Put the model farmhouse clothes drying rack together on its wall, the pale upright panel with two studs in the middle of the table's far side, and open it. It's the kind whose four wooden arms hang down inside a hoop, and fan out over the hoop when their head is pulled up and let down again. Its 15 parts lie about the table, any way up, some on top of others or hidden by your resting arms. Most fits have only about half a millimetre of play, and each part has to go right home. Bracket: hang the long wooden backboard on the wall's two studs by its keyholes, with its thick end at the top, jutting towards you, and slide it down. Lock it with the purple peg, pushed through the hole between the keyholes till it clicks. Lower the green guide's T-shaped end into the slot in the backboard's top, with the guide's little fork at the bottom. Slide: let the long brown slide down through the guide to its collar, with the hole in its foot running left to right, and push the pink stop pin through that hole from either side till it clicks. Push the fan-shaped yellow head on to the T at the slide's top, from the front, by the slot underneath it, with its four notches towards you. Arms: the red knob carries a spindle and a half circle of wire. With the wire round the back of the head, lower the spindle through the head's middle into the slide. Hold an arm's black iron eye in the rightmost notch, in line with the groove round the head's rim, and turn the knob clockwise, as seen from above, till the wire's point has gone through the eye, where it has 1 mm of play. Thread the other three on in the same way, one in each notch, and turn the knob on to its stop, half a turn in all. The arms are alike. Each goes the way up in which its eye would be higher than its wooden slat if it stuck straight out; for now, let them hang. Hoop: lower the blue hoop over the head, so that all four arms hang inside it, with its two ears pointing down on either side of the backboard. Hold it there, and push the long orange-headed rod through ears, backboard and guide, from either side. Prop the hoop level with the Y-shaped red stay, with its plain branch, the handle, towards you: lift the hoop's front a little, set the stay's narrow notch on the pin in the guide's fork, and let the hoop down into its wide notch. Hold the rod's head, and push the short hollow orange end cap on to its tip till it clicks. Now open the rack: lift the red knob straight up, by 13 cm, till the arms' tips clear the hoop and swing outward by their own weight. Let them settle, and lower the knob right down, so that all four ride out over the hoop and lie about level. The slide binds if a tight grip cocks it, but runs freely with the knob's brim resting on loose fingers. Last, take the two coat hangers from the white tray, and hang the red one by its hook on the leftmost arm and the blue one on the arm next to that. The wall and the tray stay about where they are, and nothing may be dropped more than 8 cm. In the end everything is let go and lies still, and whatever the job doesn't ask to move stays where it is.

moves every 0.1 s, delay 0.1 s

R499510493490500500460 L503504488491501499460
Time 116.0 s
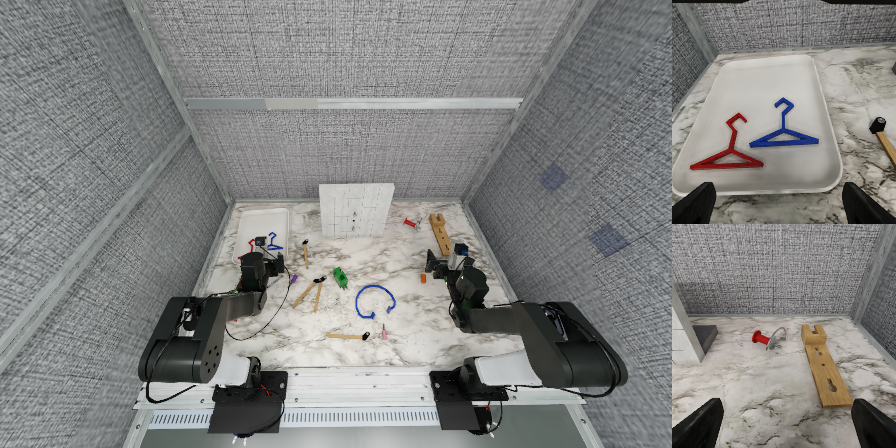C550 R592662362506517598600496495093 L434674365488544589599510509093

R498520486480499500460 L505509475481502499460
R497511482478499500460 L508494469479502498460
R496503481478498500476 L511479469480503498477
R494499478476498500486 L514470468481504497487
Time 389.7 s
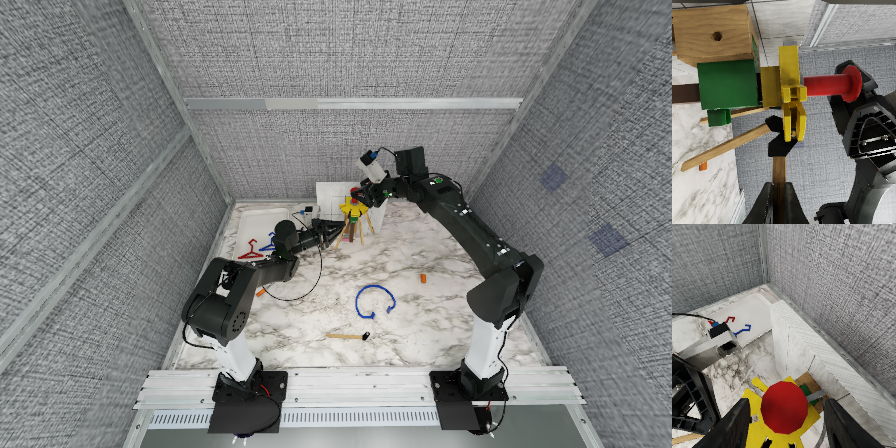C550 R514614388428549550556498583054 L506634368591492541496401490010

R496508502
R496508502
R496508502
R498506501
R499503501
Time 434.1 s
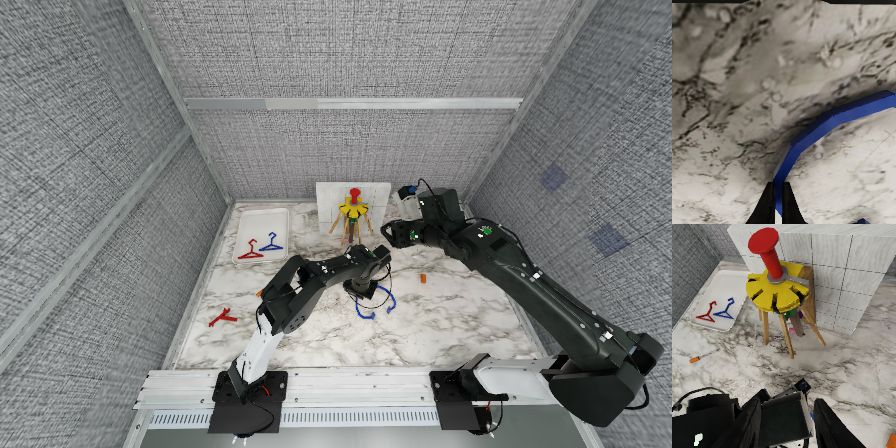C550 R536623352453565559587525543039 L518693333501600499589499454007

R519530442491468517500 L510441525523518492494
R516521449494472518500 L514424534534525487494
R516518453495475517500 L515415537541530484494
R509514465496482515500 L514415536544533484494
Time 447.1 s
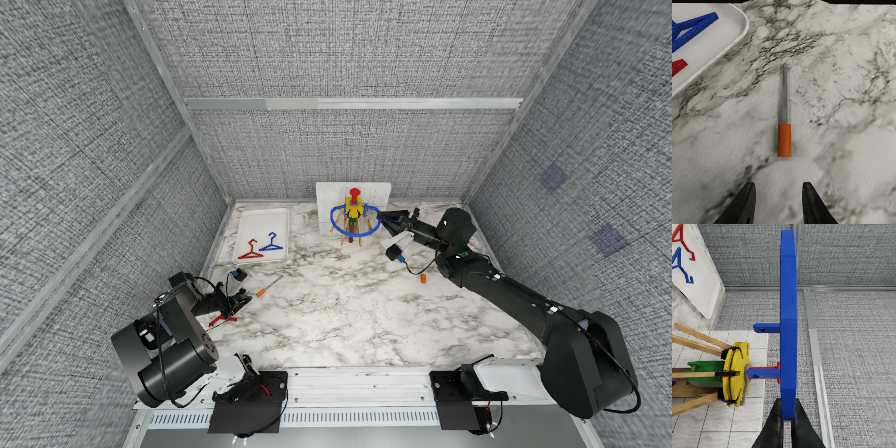C550 R527613360414499551501400499007 L424683330548574547572499430035

L511523513500499498500
L509518509
L506513507
L502509506
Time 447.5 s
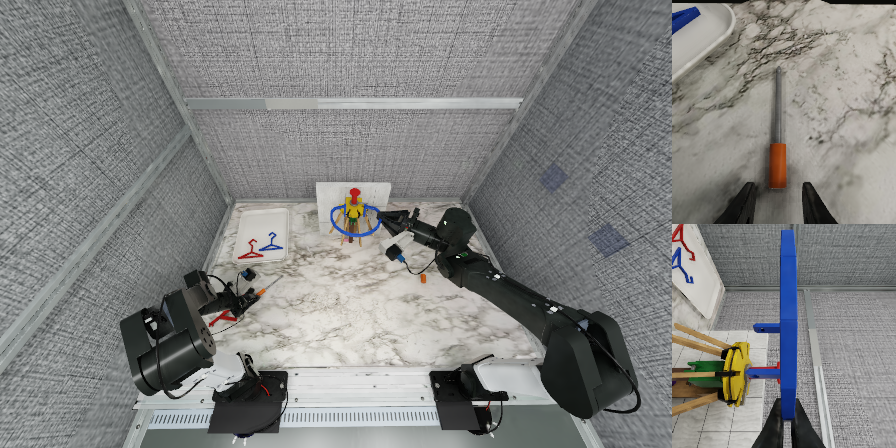C550 R527613360414499551501400499007 L429689333549573547571497430035

L501508506
L502509504
L503509502
L503508501
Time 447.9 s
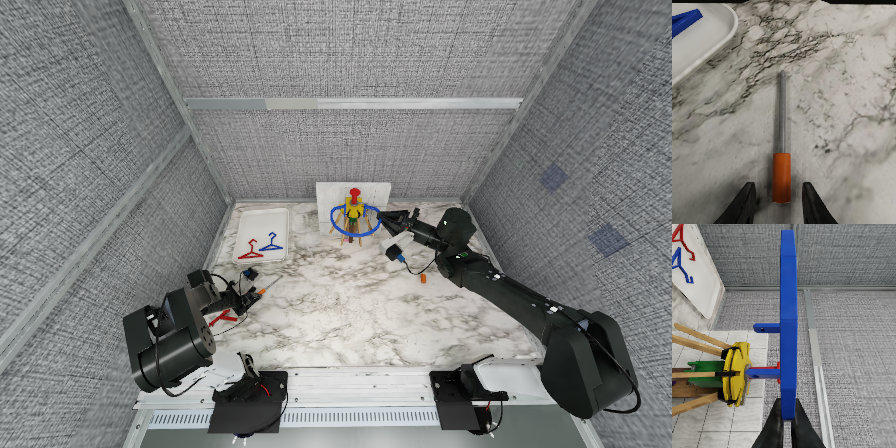C550 R527613360414499551501400499007 L429690335549573548572498430035

L502507500498500499500
L501506500
L500506499
L500505500
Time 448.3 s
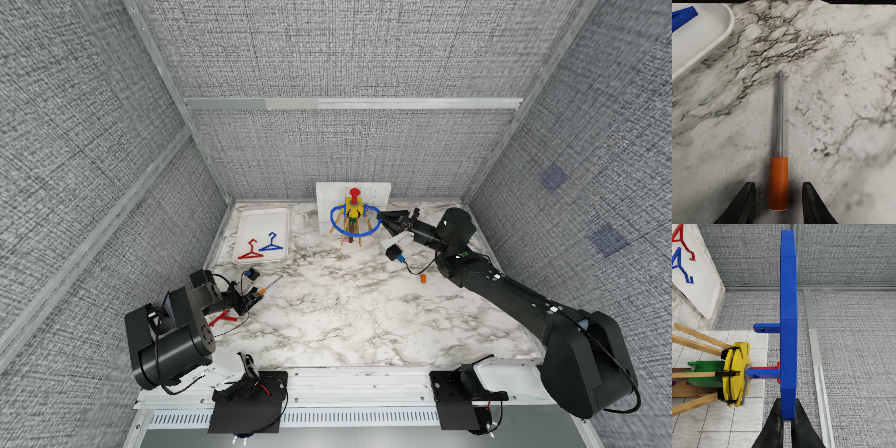C550 R527613360414499551501400499007 L430691335549573548572498430035

L500504500
L500503500
hold
hold
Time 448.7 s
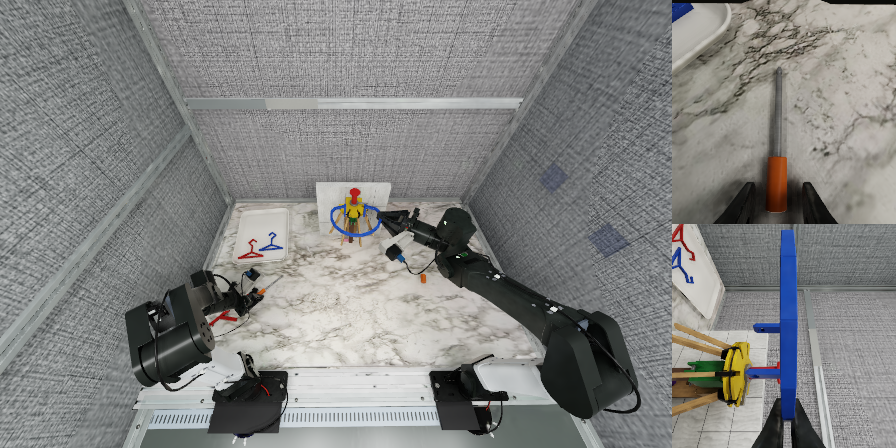C550 R527613360414499551501400499007 L430692335549573547572496430035

hold
L499500501500500500465
L499500501500500500465
L499500501500500500487
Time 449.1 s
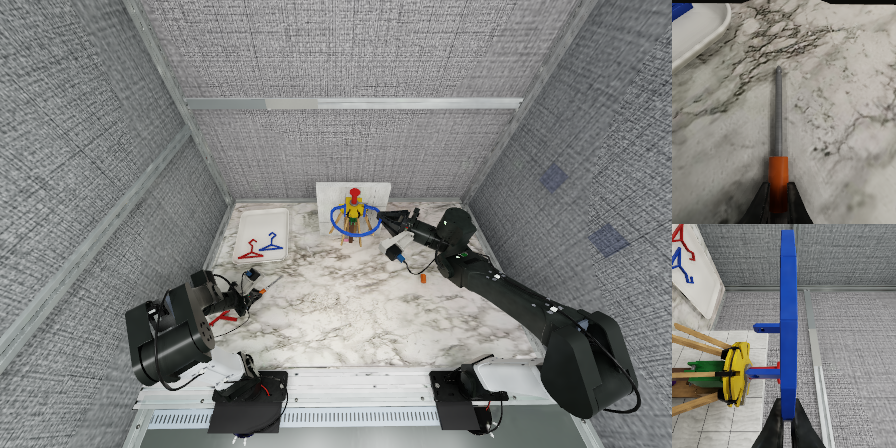C550 R527613360414499551501400499007 L430692335549573547572496430013

L499499501500500500488
L499499501500500500488
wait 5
R500499509 L500486505503501501490
R499499518 L501473510506501502490
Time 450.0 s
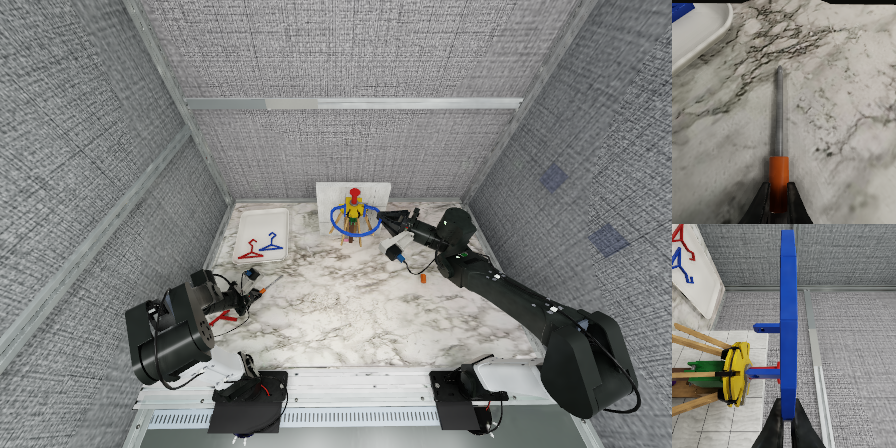C550 R527613360414499551500400500007 L430692335549573547572496430013

R500498531 L505456532519506508490
R501491538 L509444550531510514490
R501485540504499501494 L521440564542516517490
R501484539505499501494 L528439571548519518490
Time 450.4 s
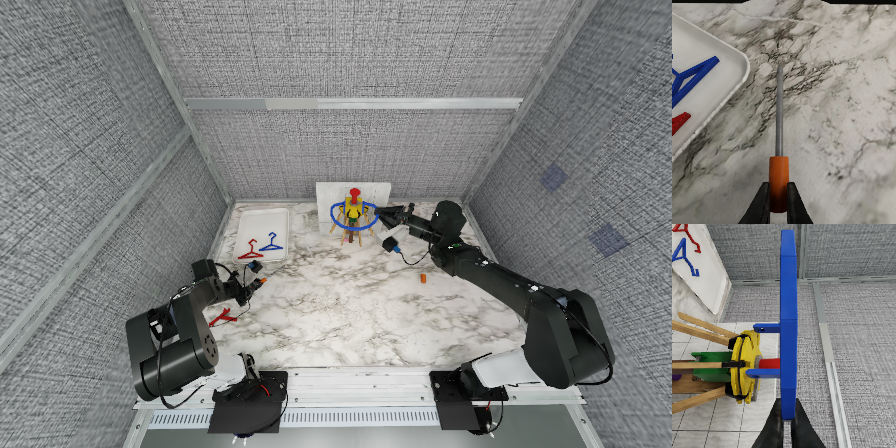C550 R527618371414503552499400504007 L433680346547568556563519425013

R500484538505498501494 L534438573551521518490
R501486538505499501494 L536434574554522518490
R501490533505499501494 L536433574555522519490
R501493527505499501494 L537433573556523519490
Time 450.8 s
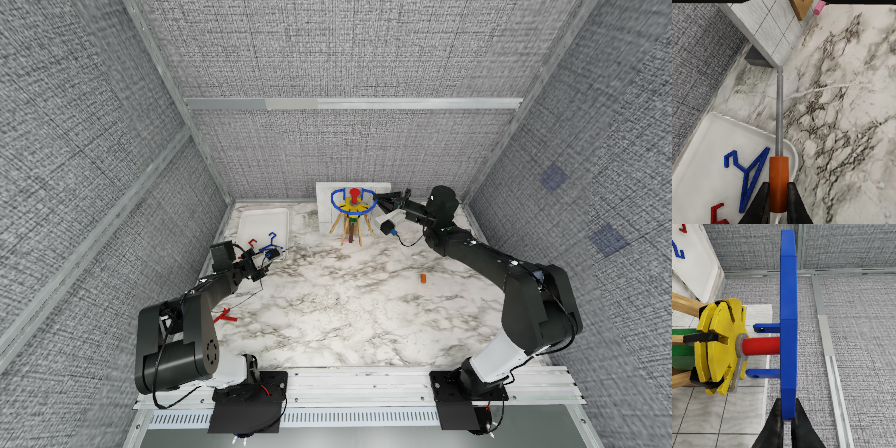C550 R527617384414501551500400502007 L446667366552548570539560430013

R501498516504499501494 L539431570558522520490
R500500510505499501494 L541430566560522520490
R500500504505499501494 L544437555558519518490
R501502503505500501494 L546444546555517516490
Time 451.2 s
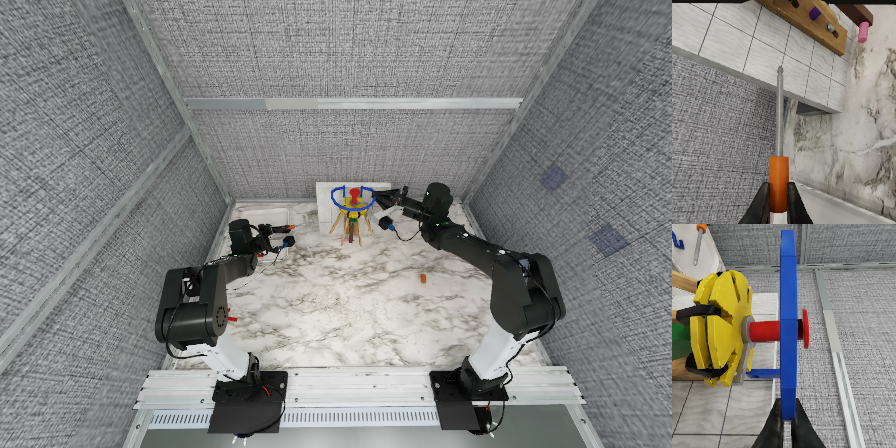C550 R527620388414501551500400502007 L457656386562526574516589457013

R501505501504500501494 L538457530543513512490
R501509501503500500494 L529467519532510508490
R501511501 L515474508522505505490
R501511501 L506479503515502503490
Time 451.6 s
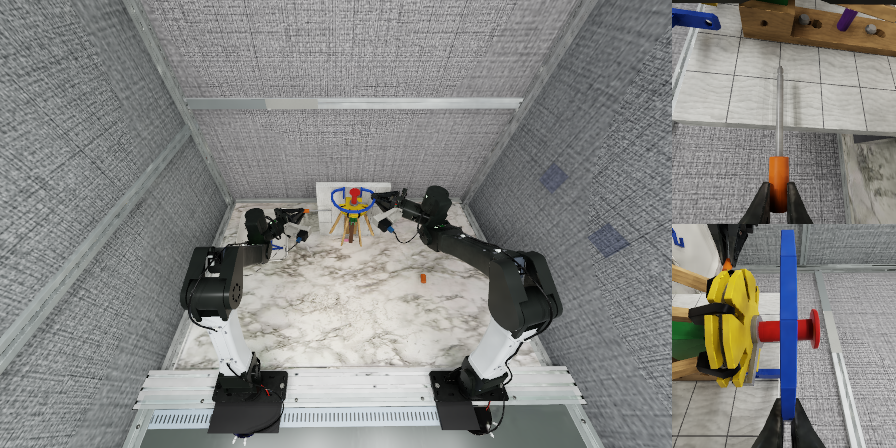C550 R527622388414500551500400501007 L469648397571507570502599489013

R501508501 L502485500510501502490
R501506501502500500494 L502488500508501501490
R501502501 L502489500507501501490
L501489500507501500490
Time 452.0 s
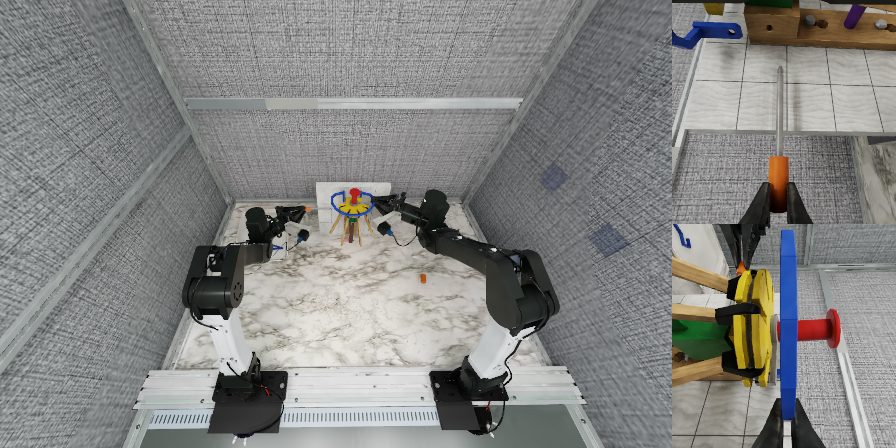C550 R527626388414501551500400501007 L470646397571504570500600494013

L501491500505500500490
L501494500503500500490
L501498500
hold
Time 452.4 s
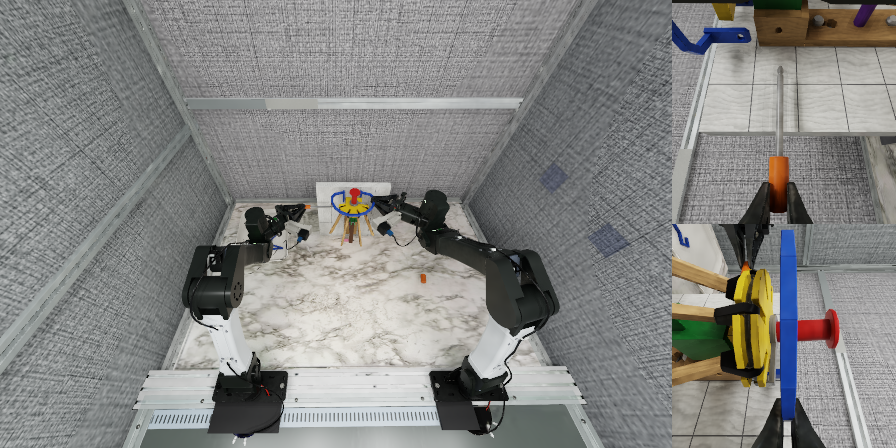C550 R527625388414500551500400500007 L470643397572501570499600500013

hold
hold
hold
hold
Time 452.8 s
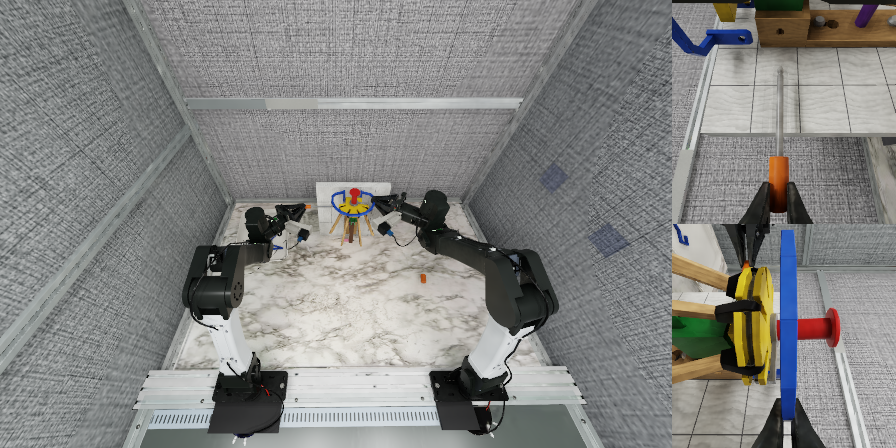C550 R527625388414500551500400499007 L470643397572501570499600500013

hold
R501501500
R502502500
R503502500
R502502500
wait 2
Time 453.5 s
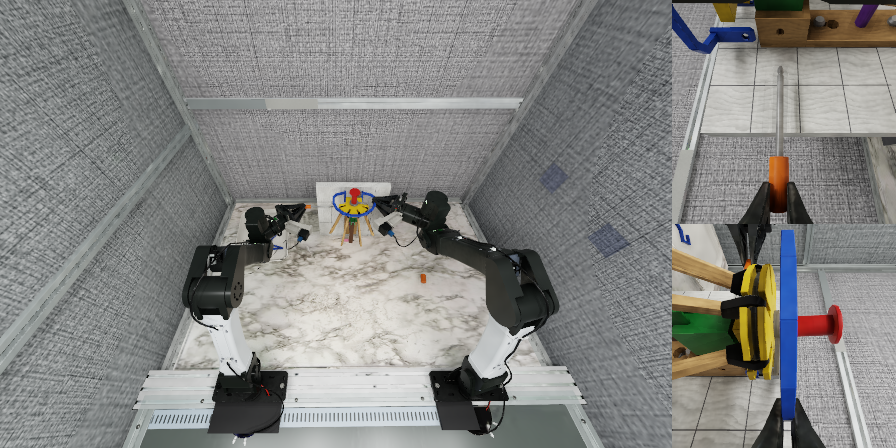C550 R528626388414500551500400499007 L470643397572501570499600500013

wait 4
R500501500
R500502500
hold
hold
hold
R500500500
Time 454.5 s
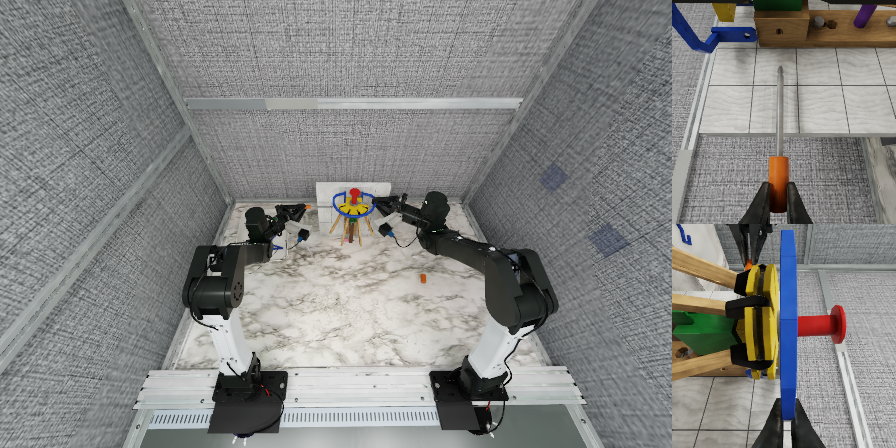C550 R528627388414500551500400499007 L470644397572501570499600499013

hold
R500501500
hold
hold
R500502500
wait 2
R500502500
R500502500
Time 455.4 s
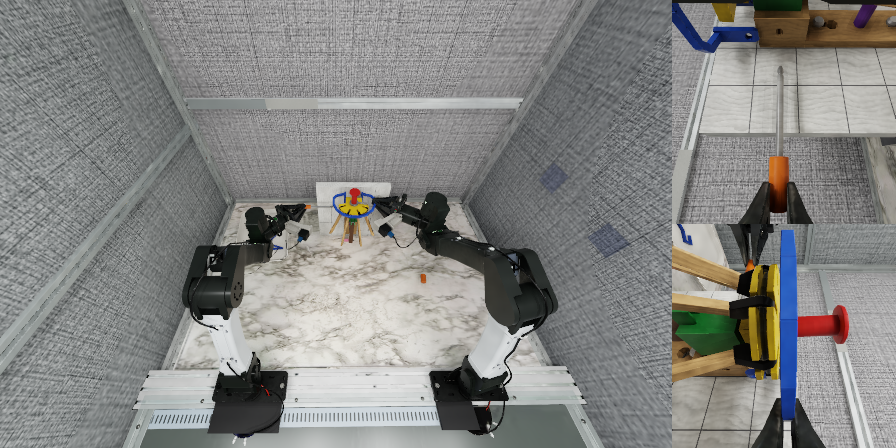C550 R528627388414500551500400499007 L470644397572501570499600499013

R500504500
R500503500
hold
hold
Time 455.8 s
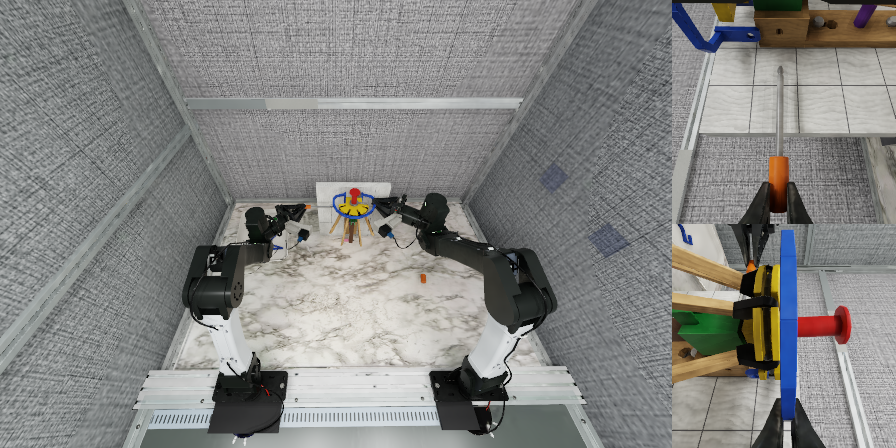C550 R528628388414499551500400499007 L470644397572501570499600499013

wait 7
R500507500
R500512500
R500517501
R499521501
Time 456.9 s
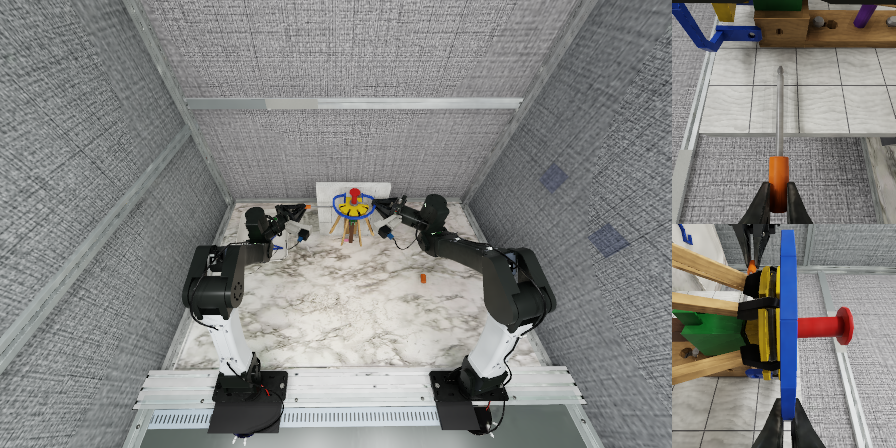C550 R528630388414499551500400499007 L470644397572501570499600499013

R499513501
R499504500503499501494
R499496500504499501494
R500493500504500501494
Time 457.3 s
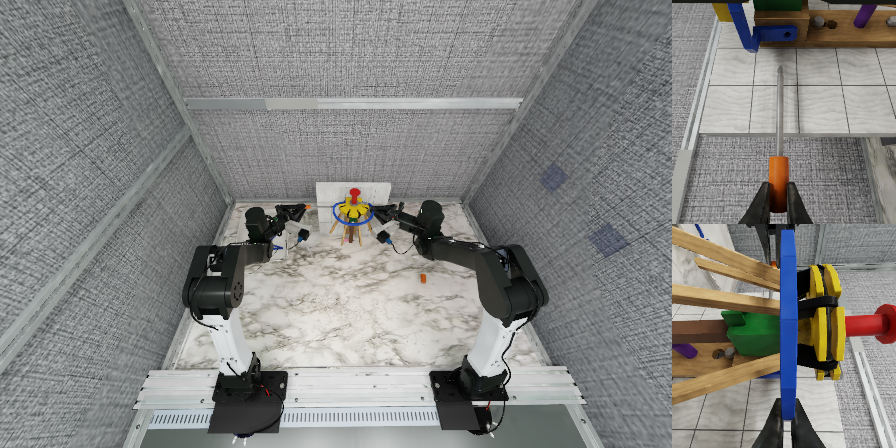C550 R528637388414502551499400502007 L470644397572501570499600499013

R500493499503500501494
R500493499503500501494
R500493500
R500492500
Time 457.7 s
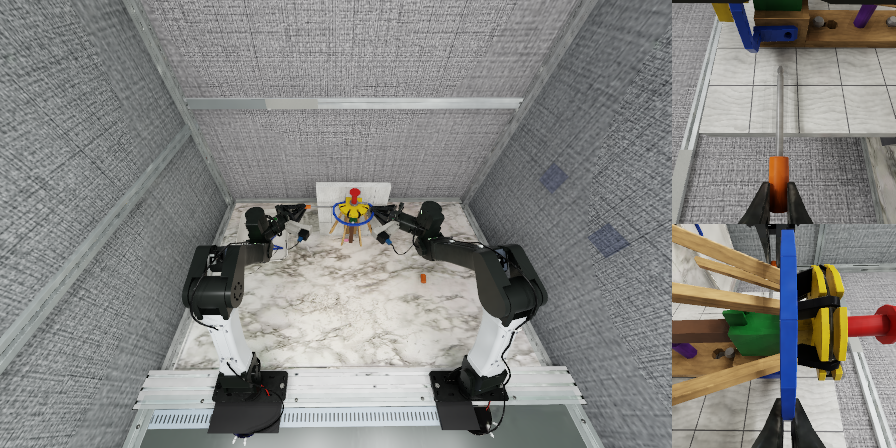C550 R528637388414501551499400501007 L470644397572501570499600499013

R500493500
R500494500
R500495500
R500496500
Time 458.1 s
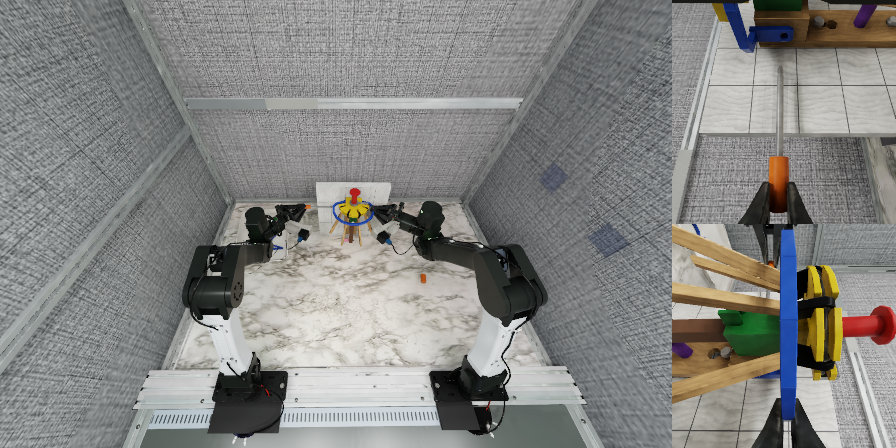C550 R528636388414500551500400500007 L470644397572501570499600499013

R500496500
R500496500
R500497500
R500497500
R500497500
R500497500
R500497500
R500497500
R500497500
R500497500
R500497500 L506499500
R499497500 L512500499
R499497500 L516500499501500500490
R499497500 L517500499
R499497500 L512500501
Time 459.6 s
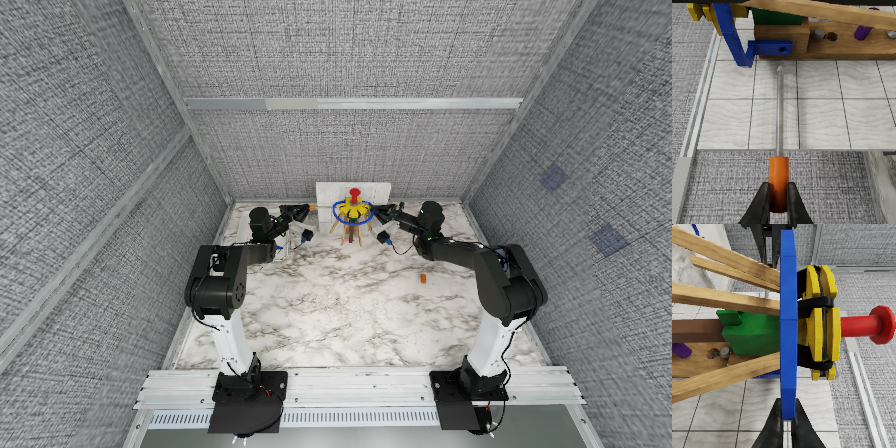C550 R528636388414500551500400500007 L476644396573501568499600499014

R499498499 L508500501
R499498499 L503500502
hold
L498500502
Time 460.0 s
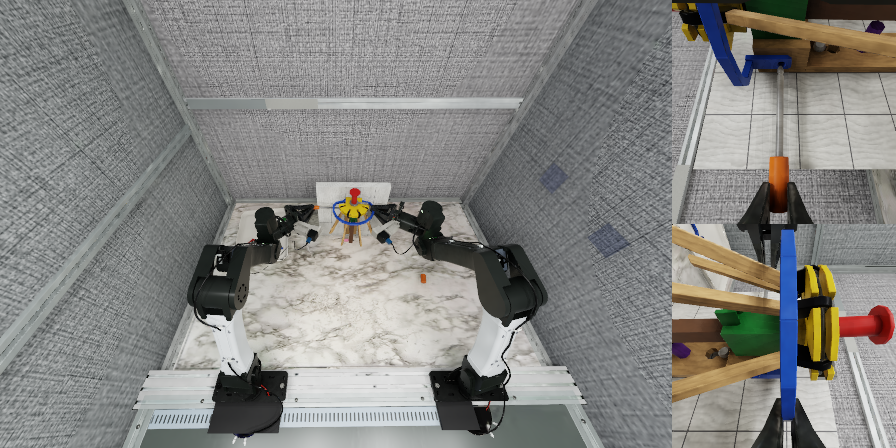C550 R528636388414500551500400500007 L478644396573501568499600499014

L498500501
L498500501
hold
hold
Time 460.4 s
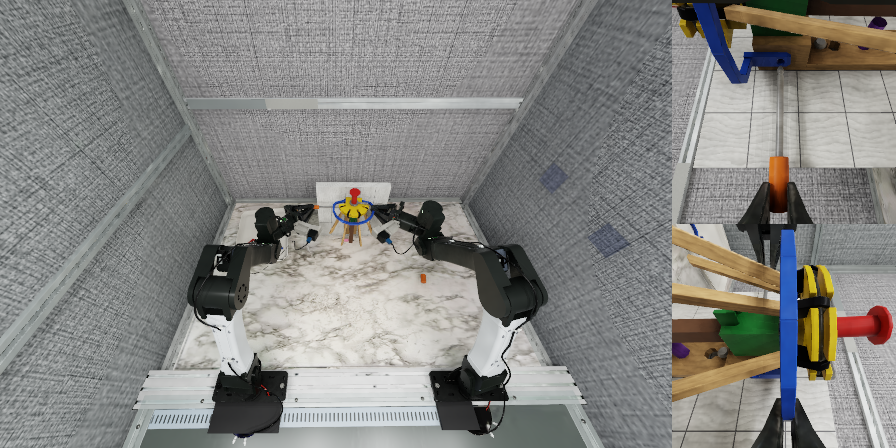C550 R528635388414499551500400499007 L478643397572501569499600500014

hold
R500502500
R500502500
R500502500
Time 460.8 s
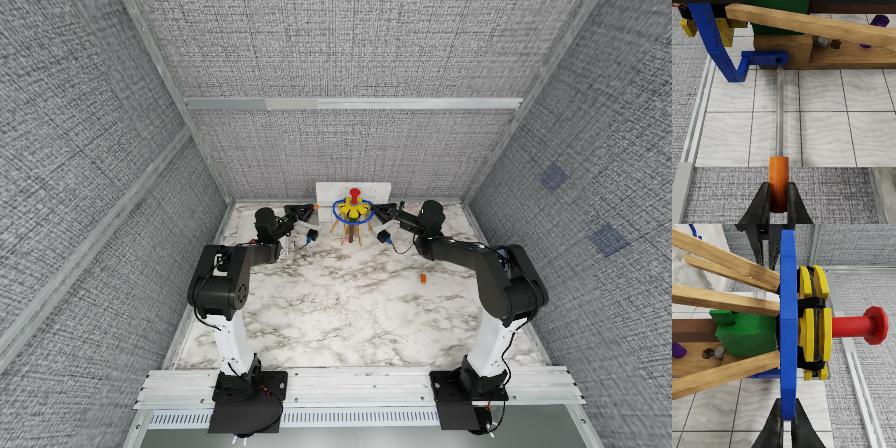C550 R528635388414499551500400499007 L478643396572500569499600500014

R500502500
R500502500
R500502500 L501501500
R500502501 L503501500
L504501500500501499490
R499502500 L505501500
L504501500
L504502501
L503502501
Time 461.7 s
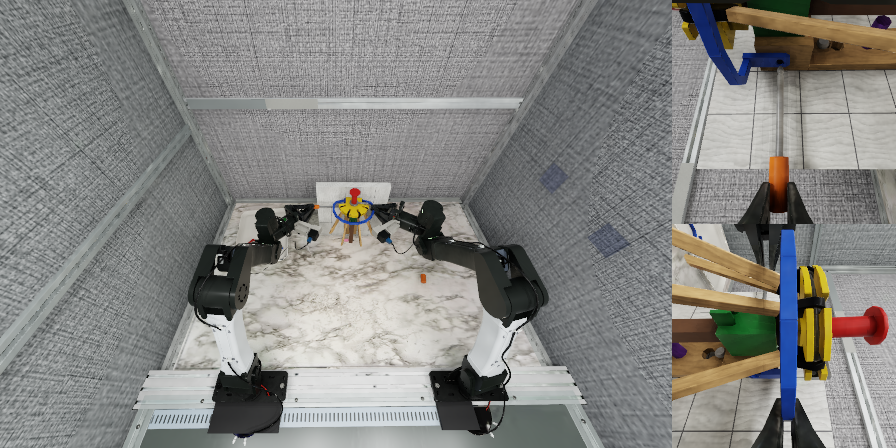C550 R528635388414499551500400499007 L478643396572499569499600501014

L503502501
L503501500
L503501500
L502500501
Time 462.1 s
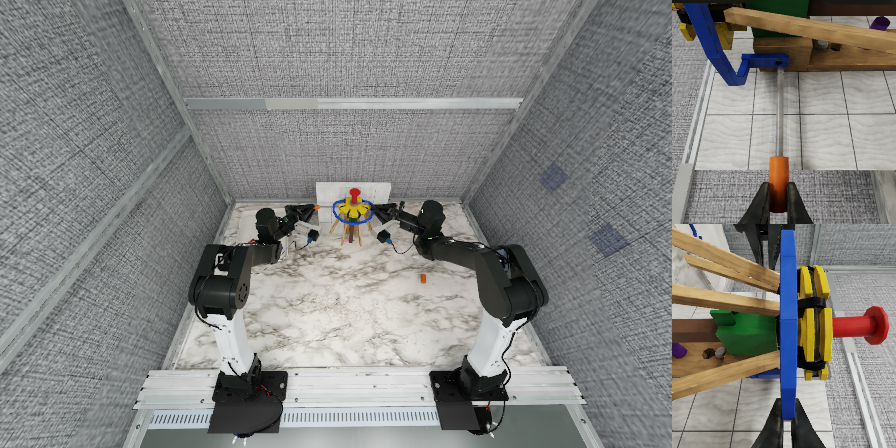C550 R528635388414499551500400499007 L479643396572500569500600501014

hold
hold
hold
L500498501
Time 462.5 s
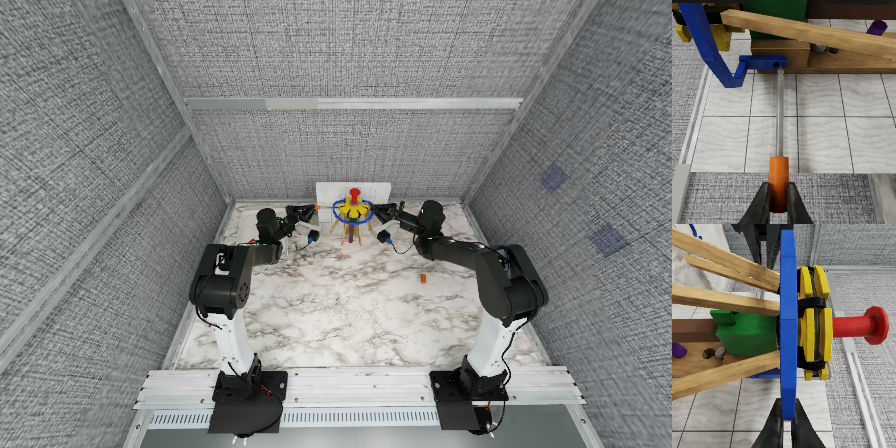C550 R528635388414499551500400499007 L479644396572500569500600500013

L500498501
L500498501
L500498501
L500498500
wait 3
L501499500
hold
hold
L502499500
hold
hold
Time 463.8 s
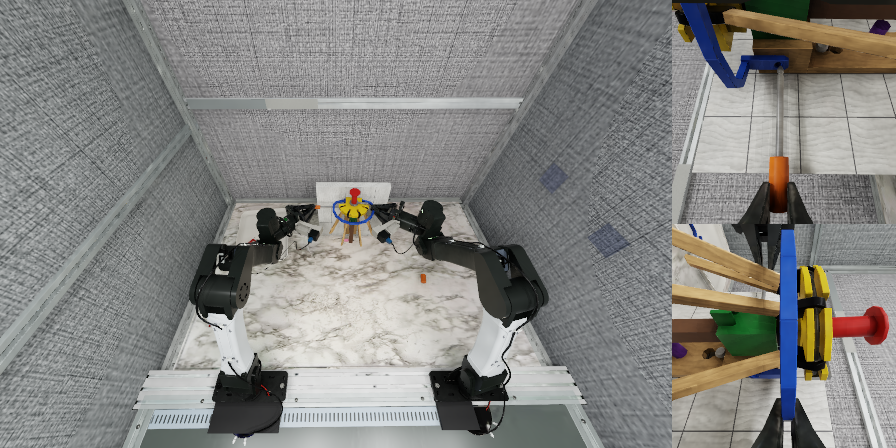C550 R528635388414499551500400499007 L480643397573499569500600500013

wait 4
L500500500501499500490
L501500500
hold
hold
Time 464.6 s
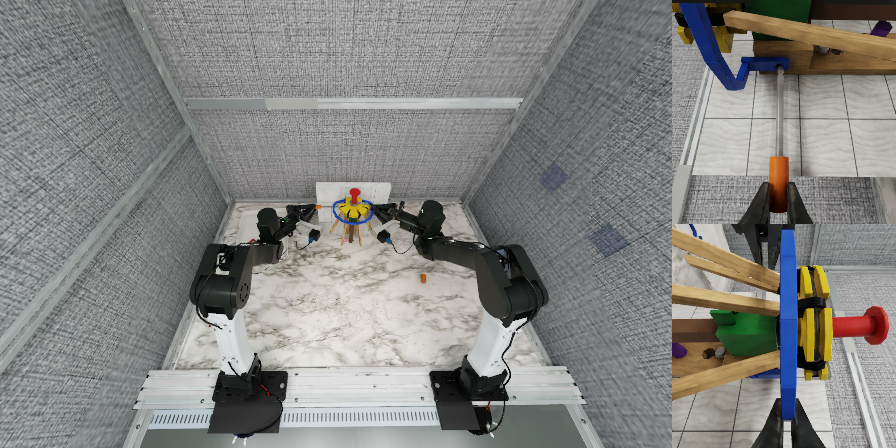C550 R528635388414499551500400499007 L480643397572499569500600500013

L501500500
hold
hold
L501501500
